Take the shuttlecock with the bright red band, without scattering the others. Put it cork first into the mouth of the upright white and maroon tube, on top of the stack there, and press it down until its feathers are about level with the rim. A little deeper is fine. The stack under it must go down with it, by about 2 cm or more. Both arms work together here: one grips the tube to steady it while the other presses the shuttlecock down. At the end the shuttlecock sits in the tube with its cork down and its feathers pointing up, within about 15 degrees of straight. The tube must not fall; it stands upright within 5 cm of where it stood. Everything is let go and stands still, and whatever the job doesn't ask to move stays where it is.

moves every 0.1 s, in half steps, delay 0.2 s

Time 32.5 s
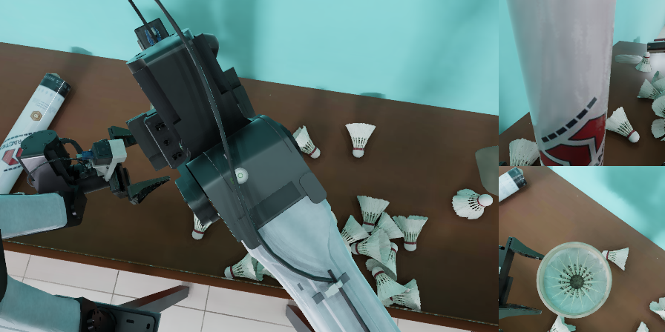C575 R479612303468577555587501550091 L461663301594509533533499406092

R503470490506500503500 L488500514496492500500
R503470490508500503500 L490500513496492500500
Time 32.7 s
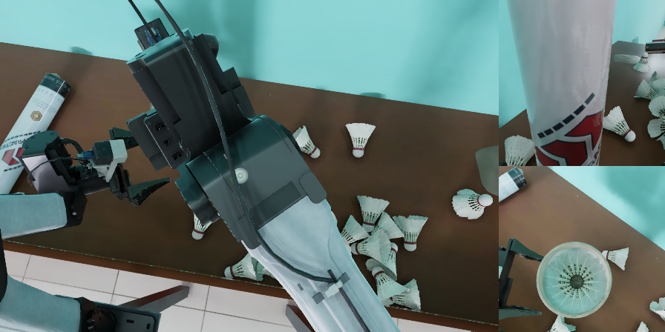C575 R479612303468577555587501550091 L461663301594509533533499406092

R501470490508500503500 L489504509492494499500
R503470490506500503500 L489508507488494500500
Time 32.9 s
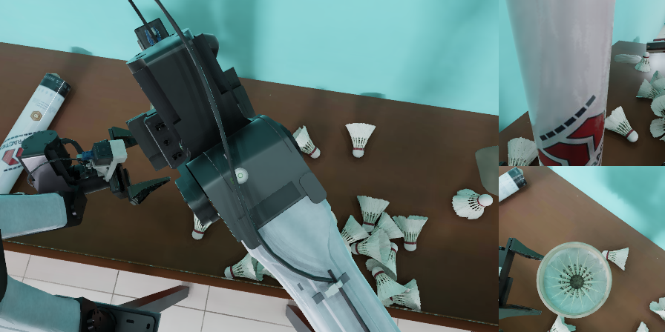C575 R479612303468577555587501550091 L460662302594508533533503406092

R503470490506500503500 L489508507488494500500
R503470490506500503500 L489502511496494500500
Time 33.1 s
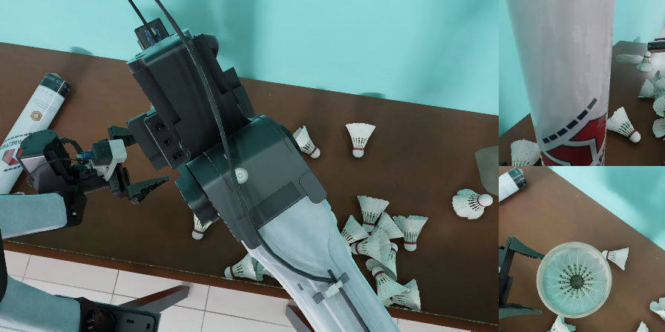C575 R479612303468577555587501550091 L460662302594509533533502406092

R503470490508500503500 L488498514498492500500
R501470490508500503500 L490500513496492500500
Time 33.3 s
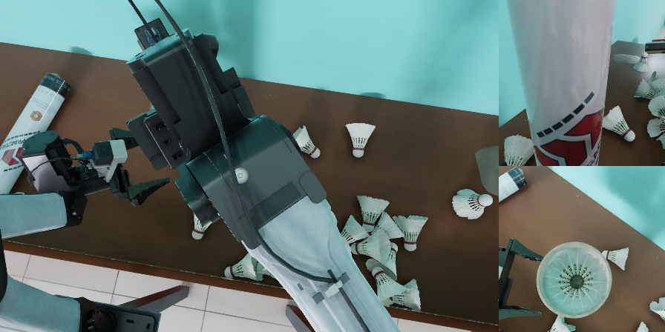C575 R479612303468577555587501550091 L461663301594509533533500406092

R503470490506500503500 L489506507488492500500
R503470490506500503500 L491508507486494498500
